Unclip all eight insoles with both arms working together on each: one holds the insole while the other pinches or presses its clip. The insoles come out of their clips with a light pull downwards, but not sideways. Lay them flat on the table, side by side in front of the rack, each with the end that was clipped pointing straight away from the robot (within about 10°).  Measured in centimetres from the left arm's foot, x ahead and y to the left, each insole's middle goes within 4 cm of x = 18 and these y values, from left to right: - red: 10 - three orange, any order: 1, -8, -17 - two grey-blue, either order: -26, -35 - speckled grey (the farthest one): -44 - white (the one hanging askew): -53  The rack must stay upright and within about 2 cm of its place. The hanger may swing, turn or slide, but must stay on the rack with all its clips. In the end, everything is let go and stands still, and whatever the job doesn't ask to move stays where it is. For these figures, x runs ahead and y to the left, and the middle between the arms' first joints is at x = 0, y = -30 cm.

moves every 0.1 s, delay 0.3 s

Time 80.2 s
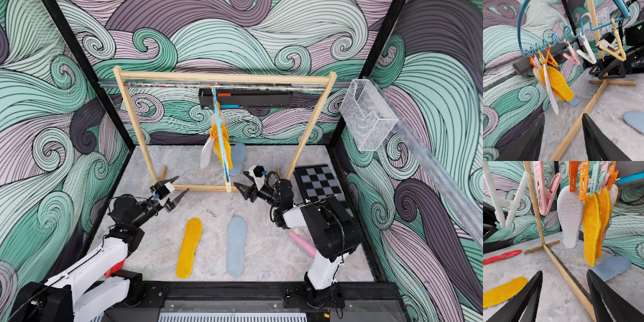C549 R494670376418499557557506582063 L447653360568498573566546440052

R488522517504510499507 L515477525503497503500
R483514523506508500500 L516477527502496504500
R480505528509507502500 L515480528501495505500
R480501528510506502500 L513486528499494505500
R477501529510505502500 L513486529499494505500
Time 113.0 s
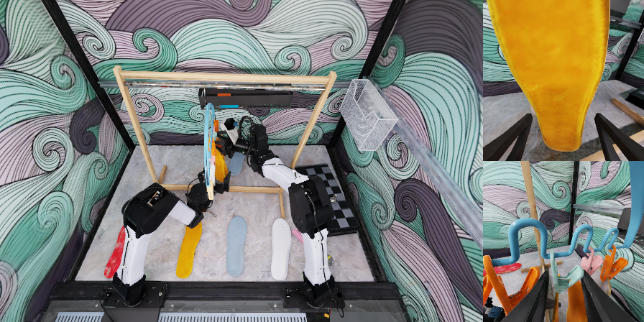C549 R468640403406499534534497594042 L474684400533500594594494467089

R499504500 L499504500
R499503500 L499504500
R499503500 L499504501
R499503500 L499504500
R499502500 L499504500
R499502500 L499504500
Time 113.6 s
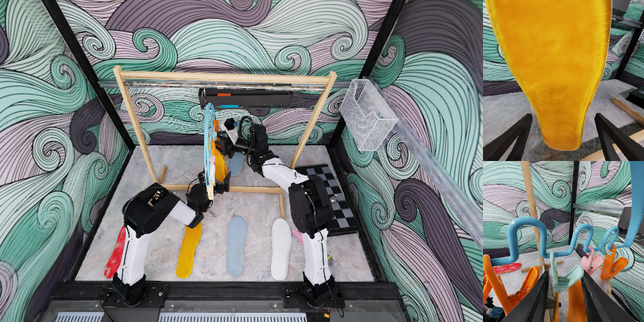C549 R468641403406500534534497594042 L474685400533500594594494467089

R499502500 L499504500
R499502500 L499504500
R499502500 L499504500
R499502500 L499503500
L499502500
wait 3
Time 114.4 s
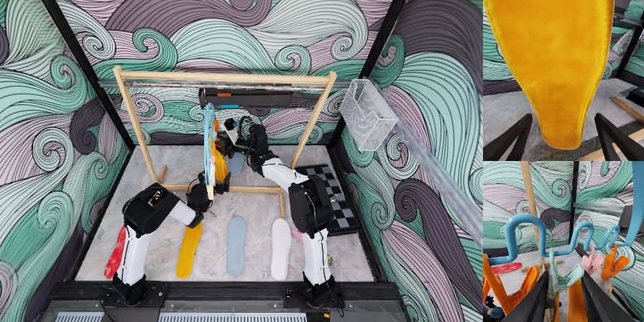C549 R468641403406500534534498594042 L474685400533502594594495467089

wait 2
L499500500500500500495
L499500500500500500495
L500500500500500500492
L500500500500500500492
L500500500500500500492
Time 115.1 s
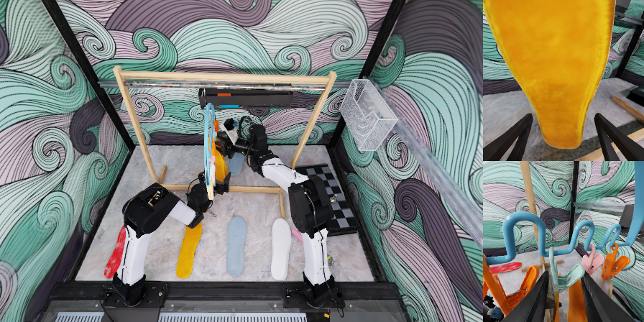C549 R468641403406501534534498594042 L474686400533502594594495467087

L499500500500500500492
L499501500500500500492
L500500500500500500492
L500500500500500500492
L500500500500500500492
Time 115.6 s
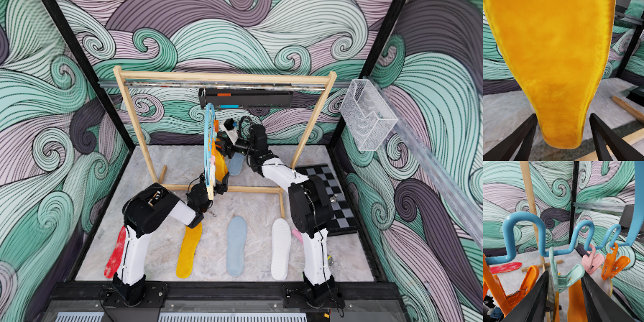C549 R468641403406501534534498594042 L474686400533502594594495467072

L499500500500500500492
L500500500500500500492
L500500500500500500492
L500500500500500500495
R500500500500500500492 L499500500500500500495
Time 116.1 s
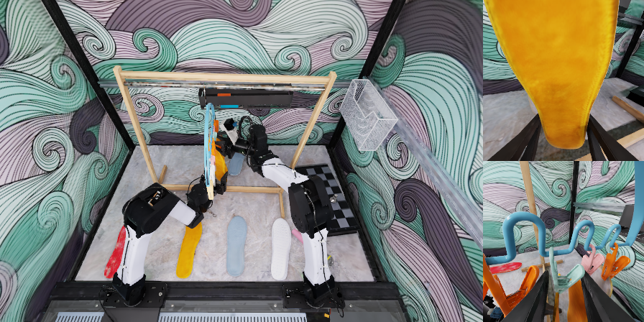C549 R468641403406501534534498594042 L474686400533502594594495467060

R500500500500500500492 L499500500500500500506
R500500500500500500484
R500500500500500500484
R500500500500500500484
R501500501500500500487
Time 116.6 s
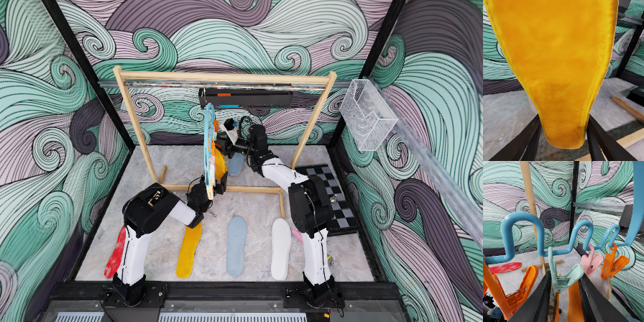C549 R468641403406501534534498594032 L474686400533502594594495467059

R501500501500500500491
R501500501500500500492
R501500501500500500493
R501500501500500500493
hold
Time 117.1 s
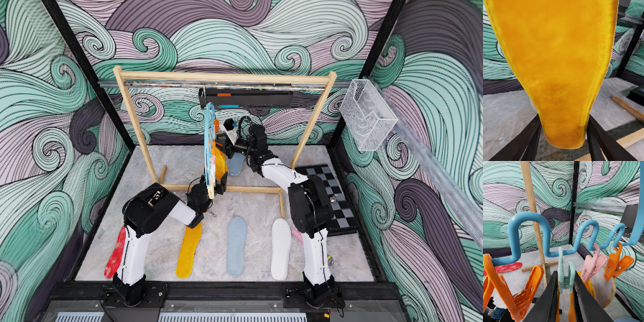C549 R468641403406501534534498594018 L474686400533502594594495467059

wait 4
L500506500
L500512500
L491508505498499501500
L482502510495499501500
L472487512492498501500
L468478510489499501500
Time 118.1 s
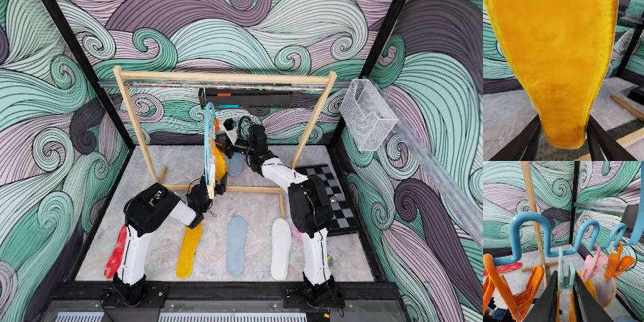C549 R468641403406501534534498594018 L474688400533503594594495467059

L473473492487500500500
L479479476485501500500
R500505499 L489485476489501499500
R502502501499501499516 L491489471490500499500
R506499503501503499516 L491490467490499498500
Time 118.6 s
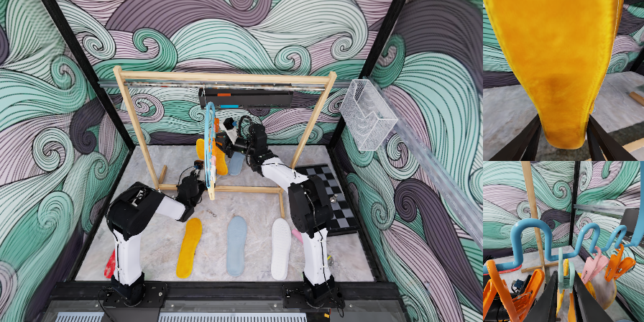C549 R467640403406500533533497594017 L461687402527517595596496473059

R507496503501503499511 L489489459489499498500
R505494502502503500500 L494490470492499498500
R506490500503502501507 L494496469490499500500
R506486499503502501506 L493500464488498501500
R506482498504502501500 L490501455486498502500
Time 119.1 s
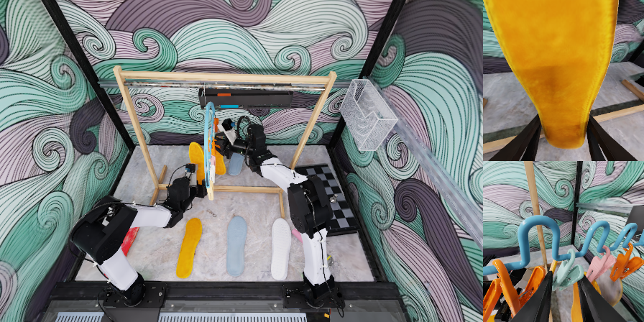C549 R466641402405501532532498595032 L454684390526531591596493475059

R505483497504501501500 L492499467490498501500
R505480495504501502500 L490505467487497502500
R505477494505501502500 L487513463483496503500
R505475494505501502500 L486513458482496504500
R511475492505501502500 L484512455481496504500
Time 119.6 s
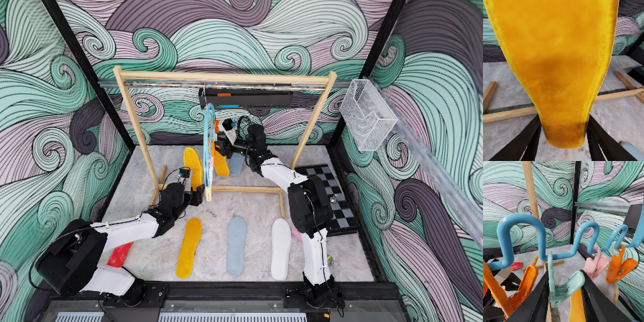C549 R467641403406501533533498594038 L451682378526541587597490476059

R516475489505501502500 L481516453479496505500
R517475489505501502500 L482518459480496505500
R521478486504500502500 L481520458478496506500
R522481485504499502500 L481521457476496506500
R518484485504499501500 L486514465481497504500
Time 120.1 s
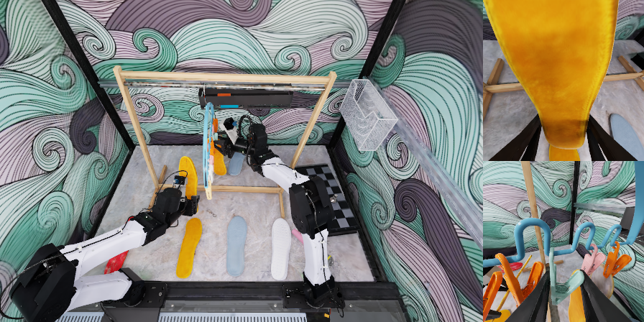C549 R469640403406501534534497594038 L447684364522558579598489481059

R520484486505498502500 L487509464481497503500
R521484485505496502500 L487508461480497503500
R518485486505496502500 L491505467483498502500
R513487494504493501500 L489506464481498502500
R506489500504490501500 L487509460479497502500
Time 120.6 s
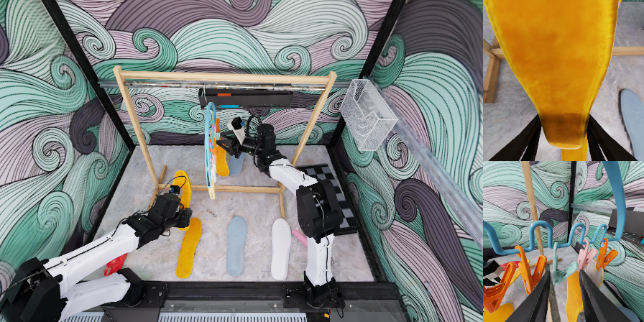C549 R476639401407501536536498593038 L439692351513577562599492489059

R502489501504491501500 L489505466483498502500
R500499509503489500500 L488506463481497502500
R498509513500488499500 L486507460479497503500
R498509511499489499500 L488504467483497502500
R500511511498489499500 L485506464481497503500
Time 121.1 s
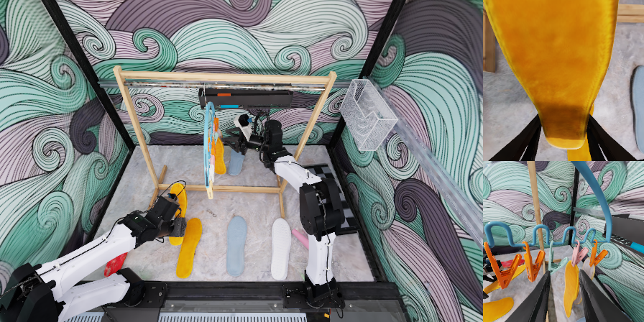C549 R480636403405499530530495595038 L435697339508590544600494493059

R499509511499487499500 L484507460479496503500
R499504509500489500500 L486505466482497503500
R498507508499490499500 L485506462480497503500
R495508506498490499500 L483509457477497504500
R495504504499492499500 L486507463480497504500
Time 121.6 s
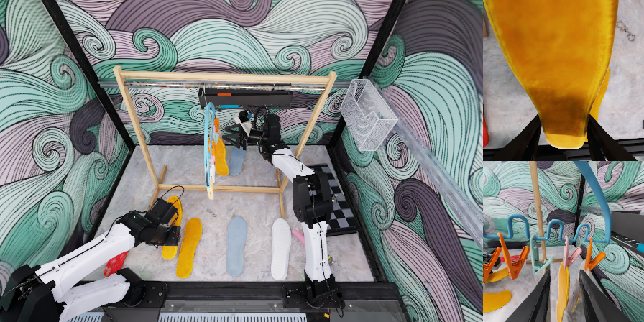C549 R479639411402499519519494598038 L430701328504597524600497497059

R491504501499494499500 L487515466482498504500
R488505498498496499500 L489521470485499503500
R488502498499497499500 L490520474488499503500
R491503497 L494518483492499501500
R494503496 L498515491496500500500
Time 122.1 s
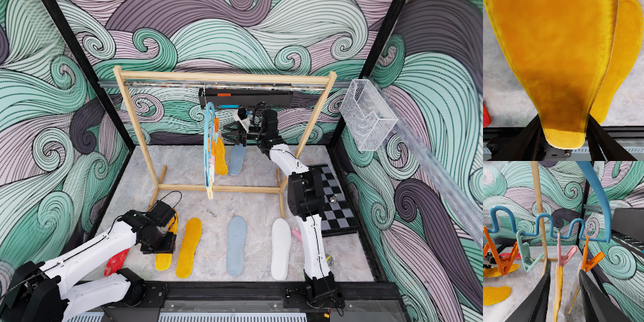C549 R478641414401500511511495599038 L426706318500600504600500501059

R496503497 L499516493
R497502498 L499514494
R497501498 L499510494
R497501498 L499506495
R497502498 L500502497
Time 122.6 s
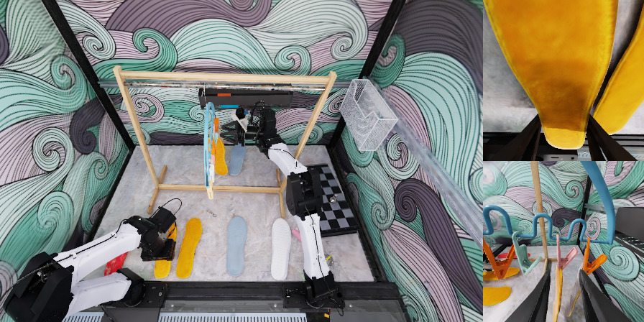C549 R476641415401500510510495599038 L424714315499600498600501503059

R497502498 L501500498497501501500
R497502498 L501499499497501501500
R497502498 L503497501
R497502498 L502496501
R497502498 L502496500
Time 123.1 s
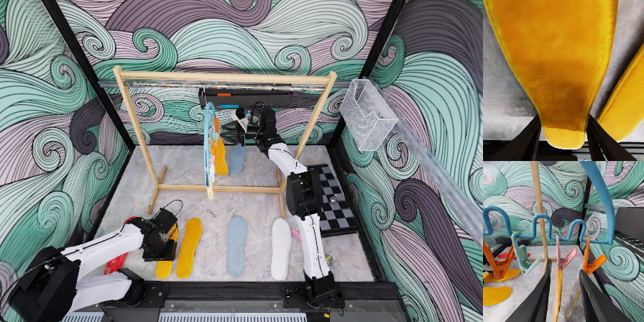C549 R476641415401501510510495599038 L424716315499600498600501503059

R497501498 L501496499
R498501498 L501496498
R498500498 L500496497
R499499498 L500496497
L500496497
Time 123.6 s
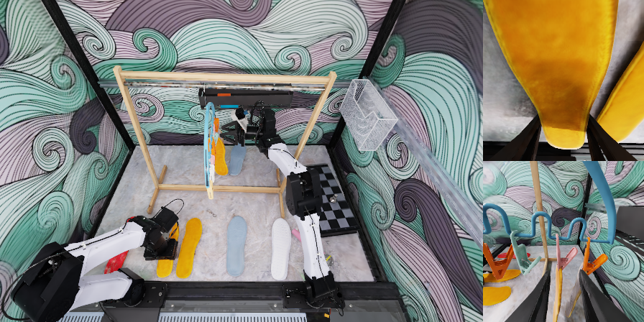C549 R476641415401501510510495599038 L425716316499600497600501502059

L500496497
L500496496
L500496497
L500496497
L500496497
L500496497
L500496497
L500496497
L500497497
L500498497
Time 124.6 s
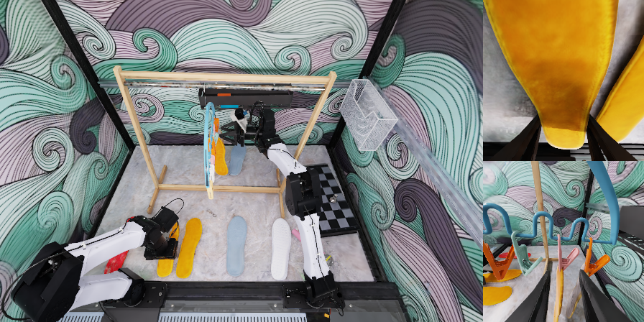C549 R475641414400501509509495599038 L425716317500600498600500502059

L499499497
L499499498
hold
hold
hold
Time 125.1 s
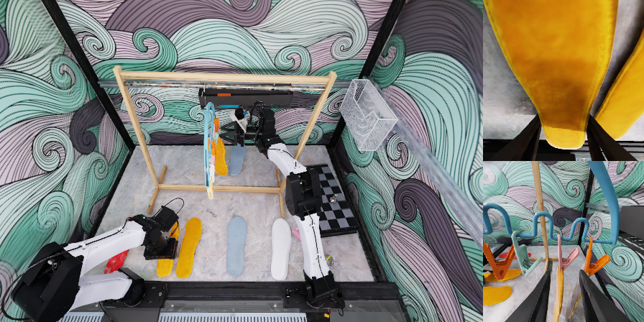C549 R475641414400501509509495599038 L425716316499600497600501502059

hold
hold
hold
hold
R498500501 L501499501501500500514
R495500502499500501500 L501498502501500500513
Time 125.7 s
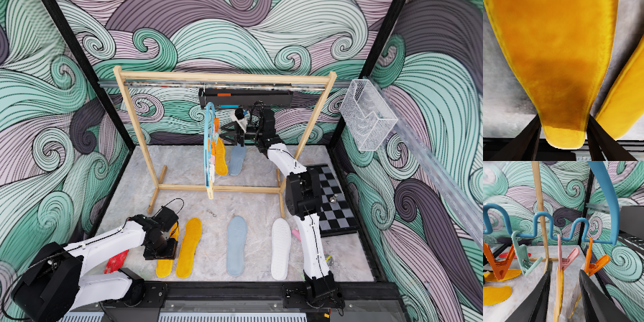C549 R475641414400501509509495599038 L425715316499600496600501502059

R492500502 L504487508508499496509
R490503503497500500500 L507476513514499493500
R490505504496501500500 L509467517519500491500
R491506505496501500500 L510466518519500491500
R491506505496501500500 L513475522520499493500
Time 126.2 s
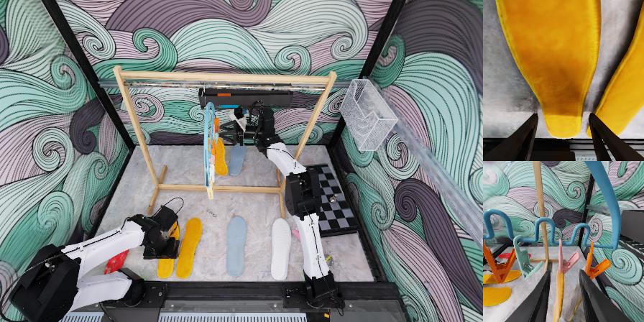C549 R474640414400500508508494599038 L426713317501600500600499502072

R491507506496502500500 L517483527521499496500
R491507506495502500500 L520488534524497497505
R491507506495502500500 L521489541527495497505
R491506506496502500500 L521489545529494496505
R491506506496503499500 L521489547531493496500
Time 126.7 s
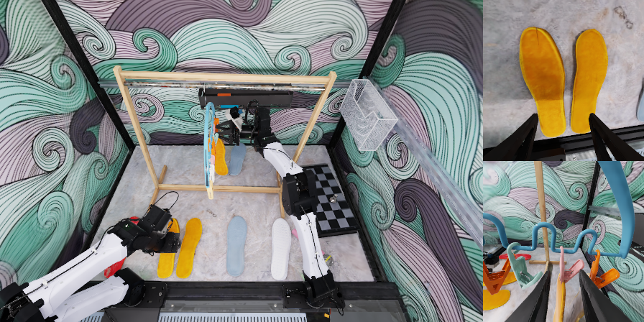C549 R470640414400500506507494600038 L431702324513596525599487497073

R491507506496503499500 L522488549532493496500
R490507506496502499500 L522486550532493495500
R493508506497502500500 L523483551533493494505
R496509506497502500500 L523481550534493494505
R499509506496503499500 L524478550535494493505
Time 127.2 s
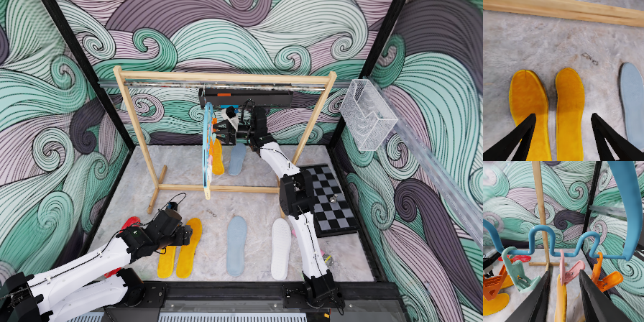C549 R467639414400500507507495600038 L441699336516583553599486492078

R500508506497503500500 L525475550536494492500
R500508506497502500500 L525472549536494492500
R500508505497502500500 L525468547537495491500
R500508505497502500500 L525465546538495491500
R500507505497502500500 L523462545538496490500
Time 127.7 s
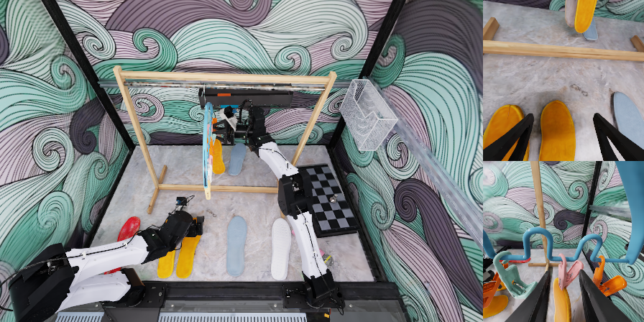C549 R465640414400500507507495600038 L449699351516562577599486490085

R500507505497502500500 L522461544537496489506
R500508505497502500500 L521456544536496488506
R500507505497502500500 L521452547534496487500
R500508505497502500500 L516453548531496487500
R500507505497502500500 L509460548525496488500
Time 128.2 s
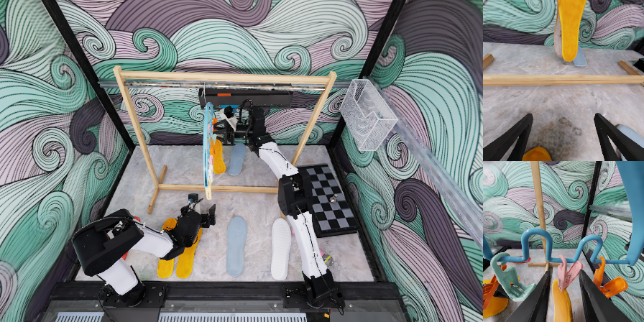C549 R465640414400500507507495600038 L460698366518535592598489485089

R500507505497502500500 L505470545519498490500
R500508505497502500500 L503479531513499493500
R500507505497502500500 L504486529510501494500
R500507505497502500500 L505492532508501495500
R500507505497502500500 L504495528506501496500
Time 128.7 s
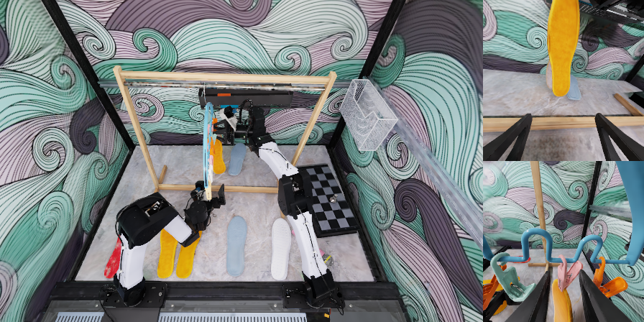C549 R465640414400500507507495600038 L467688385516506599597483486090

R500507505497502500500 L503497530505501497500
R500508505497502500500 L504499530504502498500
R500507504497502500500 L503503524502502498500
R500507504 L502506523
R500506503 L502508520
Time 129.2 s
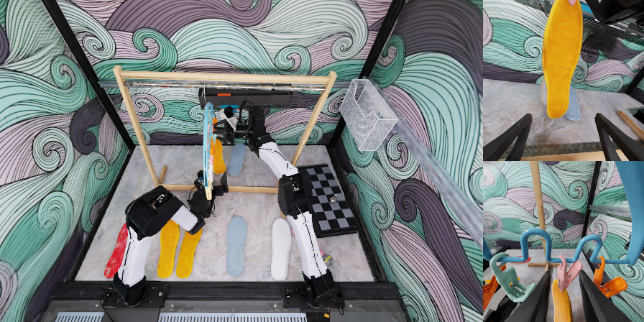C549 R465640414400500507507496600038 L469684398515498599596478484090

R500506502 L503507520
R500506502 L502508518
R500506502 L501510515
R500506502 L501510513
R500506502 L499509511
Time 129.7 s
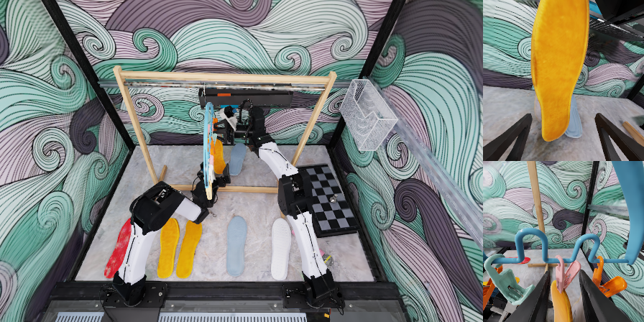C549 R465640415400500508508497600038 L471683407516496599596478483090

R500506502 L498508510
R500506502 L498507509
R500506501 L498510506500500500500
R500505501 L498514503498500501500
R500503501 L498514501
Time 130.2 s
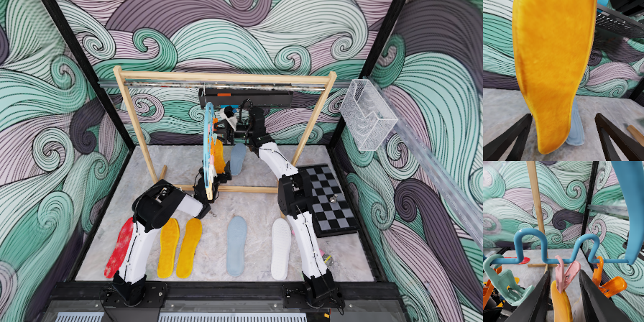C549 R465640415400500509509497600038 L472684412517497599596478483090

L498511501
L497508501
L497507501
L497506501
L497506501
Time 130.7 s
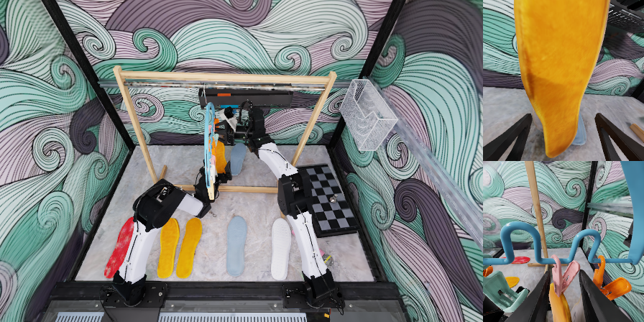C549 R465642415400500509509498600038 L472686413517500599597480484090

L497506501
L497506501
L497506501
L498503501
L498499500
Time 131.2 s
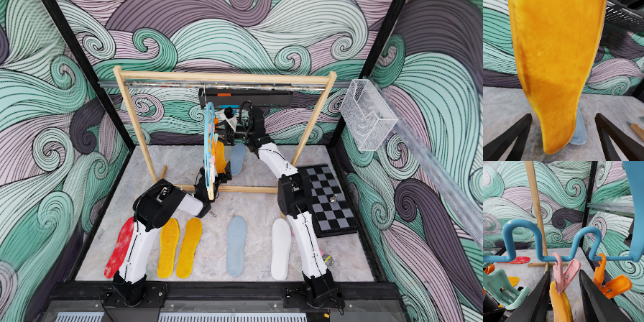C549 R465642415400500509509498600038 L472686413517500599597480484090

L499495500502500498500
L500494500
L500496500
L500496500
L500496500
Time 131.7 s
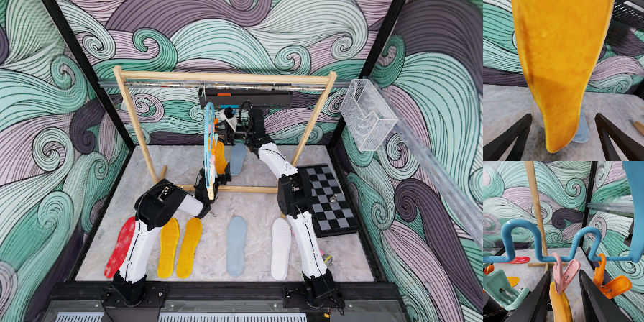C549 R465642415400500509509498600038 L472689413517501599597480484090

L499496500
L500495500
L500496500
L500496500
L500496500502496499500
L499496501502492499500
L499496501501488498500
L498498501501485499500
L499500499500484500500
L498504499499483500500
L495506499498482501500
L494507499497482502500
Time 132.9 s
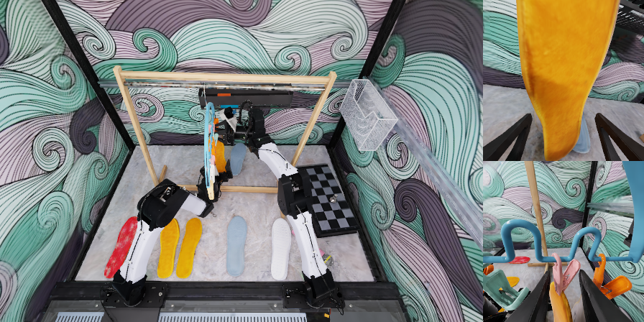C549 R465642415400500509509498600038 L472686415507497600597478492090

L494506499497482502500
L495507499497482502500
R497499500500498503500 L495507498497483503500
R494499500499496507500 L495509497496483503500
R494499499499496506500 L495509496496487503500
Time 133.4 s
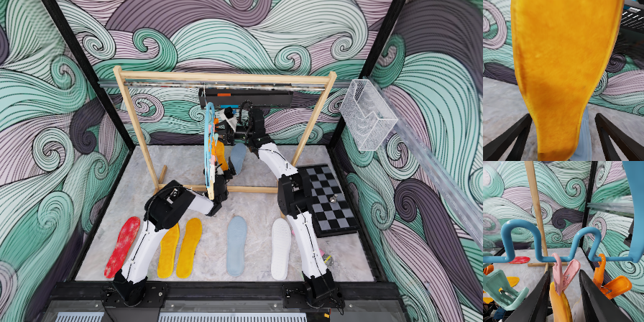C549 R465642415400500509509498600038 L472685416489496599597476510090

R493498497498494508505 L496508496496487503500
R491493495499493509505 L497508496496486503500
R492490494500493508500 L498507497497488503500
R494491493500495505500 L499508495496492504500
R497492492500496502500 L498508494496495504500
